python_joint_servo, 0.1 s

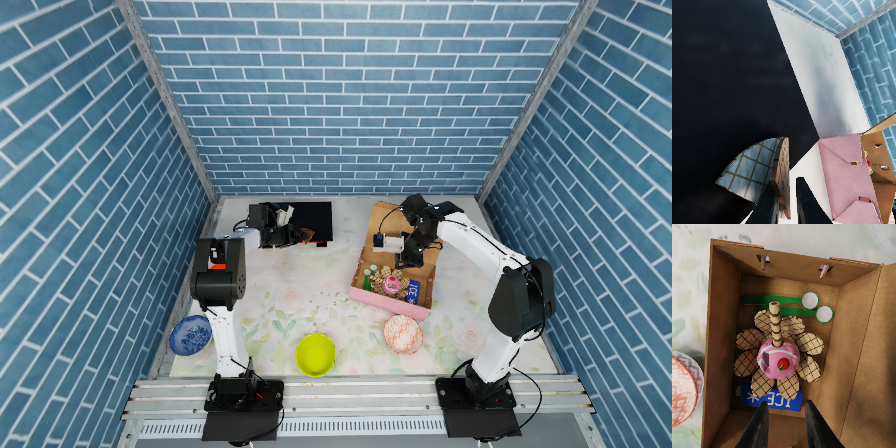R joints 23 102 89 -68 -14 -58, 324 -128 153, 4 28 -96, 99 -15 0, 27. L joints 1 119 75 -9 52 -10, 472 173 96, 37 -79 -49, -33 -60 73, 14. Camera -135 77 889, 64 -2 -77, -1 -100 1
right.servo_j([0.394, 1.788, 1.561, -1.186, -0.242, -1.007])
right.gripper.move(0.027)
left.servo_j([0.013, 2.069, 1.310, -0.165, 0.914, -0.171])
left.gripper.move(0.014)

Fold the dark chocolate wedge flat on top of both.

left.servo_j([0.009, 2.026, 1.289, -0.160, 0.905, -0.168])
